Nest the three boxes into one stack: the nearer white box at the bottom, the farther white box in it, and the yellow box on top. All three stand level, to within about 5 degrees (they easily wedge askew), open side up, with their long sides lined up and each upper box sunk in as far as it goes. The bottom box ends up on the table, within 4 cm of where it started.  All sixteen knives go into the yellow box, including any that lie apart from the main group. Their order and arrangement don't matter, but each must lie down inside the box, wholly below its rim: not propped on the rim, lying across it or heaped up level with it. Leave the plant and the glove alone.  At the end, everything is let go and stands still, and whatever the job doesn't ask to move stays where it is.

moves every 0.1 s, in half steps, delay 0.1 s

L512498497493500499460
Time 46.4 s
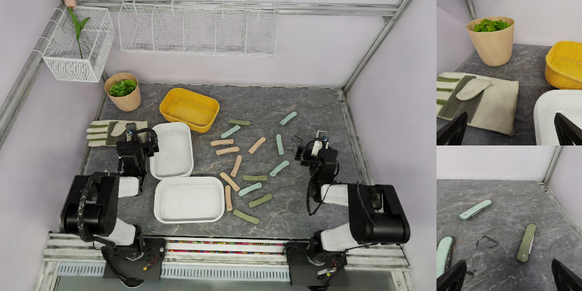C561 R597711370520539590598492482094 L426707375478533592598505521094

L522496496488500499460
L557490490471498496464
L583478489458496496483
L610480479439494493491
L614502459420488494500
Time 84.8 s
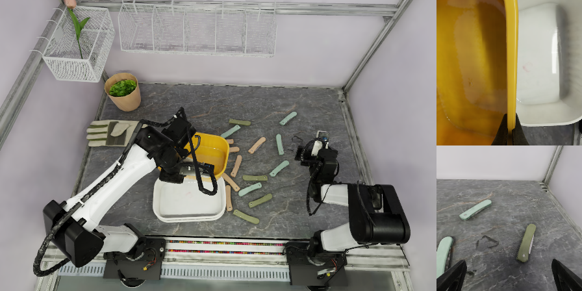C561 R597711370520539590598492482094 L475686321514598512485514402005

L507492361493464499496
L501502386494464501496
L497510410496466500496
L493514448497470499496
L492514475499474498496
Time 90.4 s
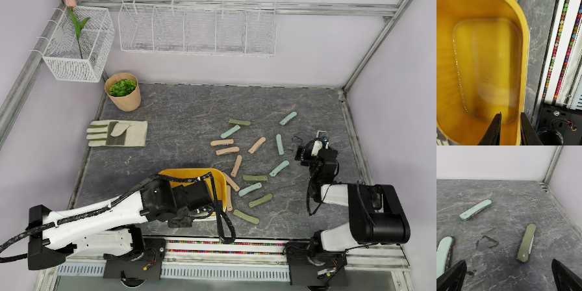C561 R597711370520539590598492482094 L480686302514597521508520402022

L493432570476510500500
L496520562472514502500
L504582545472520498500
L509622523476522491500
L518632520482518484500
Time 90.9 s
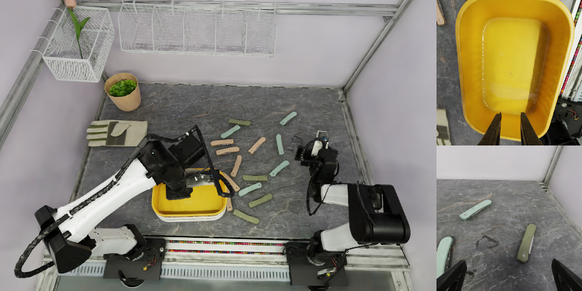C561 R597711370520539590598492482094 L476690314511599505509504401022

L527620525491514482500
L532606525498512481500
L534572524502510481500
L530546521506506484500
L526526518505504487500
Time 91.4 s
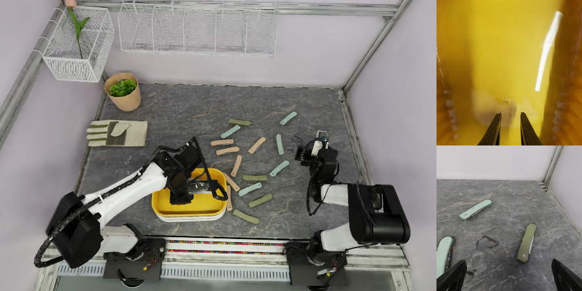C561 R597711370520539590598492482094 L477712316515599499505498400022

L519522511504504489500
L514524507501504493500
L508526503499504494500
L507528501497504495500
L504532500
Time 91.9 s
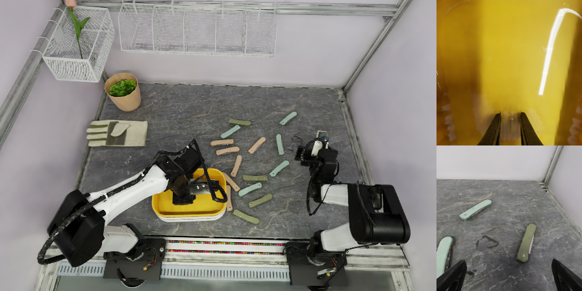C561 R597711370520539590598492482094 L479716317519598501505501400022

L504534500
L504538498
L504528498
L504520498
L504520498
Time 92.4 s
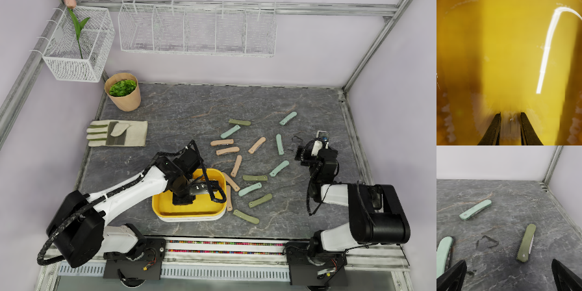C561 R597711370520539590598492482094 L479716317520598502505501400022

L504520498
L504520498
L504520498
L504520498
L504520498
L504520498
L504520498
L504520498
L504520498
L504520498
L504520498
L504520498
L504506498496502500517
L504492498496502500517
L503450501496502502509
L501410502
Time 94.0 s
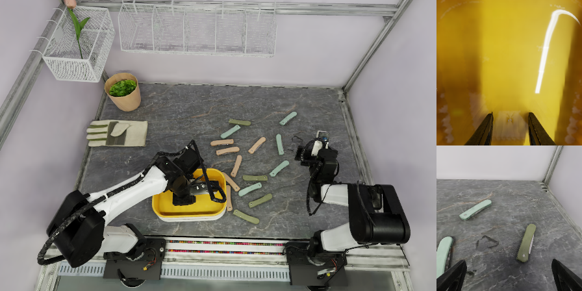C561 R597711370520539590598492482094 L479715317520598501505500400039

L509364520500498500500
L507344530498496501500
L516378566496484502500
L521426596490474502500
L529486621486466504500
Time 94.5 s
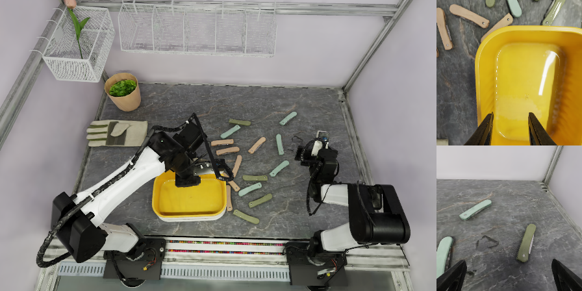C561 R597711370520539590598492482094 L486689330524597507511504401039

L539510634491464500500
L551524640497462495500
L558528645502460490500
L564538653507460488500
L564544658509458487500
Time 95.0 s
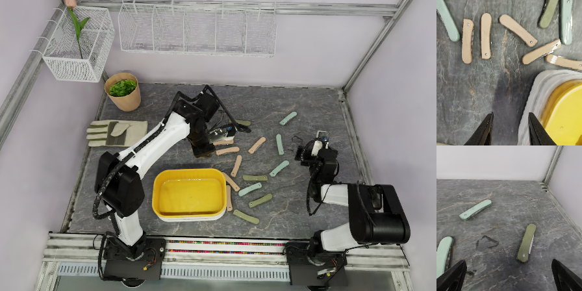C561 R597711370520539590598492482094 L496697357522597507533500406039

L564550658509458487500
L565550660509458487500
L559562643508462489500
L551572622505466491500
L536578585498476496500
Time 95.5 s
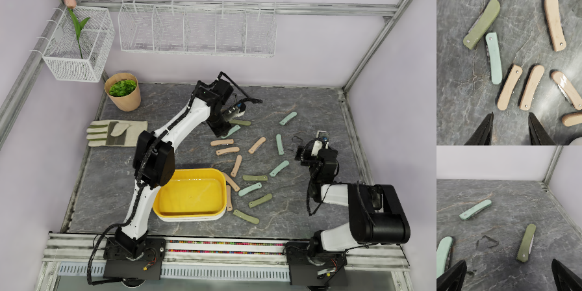C561 R597711370520539590598492482094 L509711385525595517554501416039

L527574560497482499500
L512556534496488502500
L505538520496492502500
L502516513
L500504509
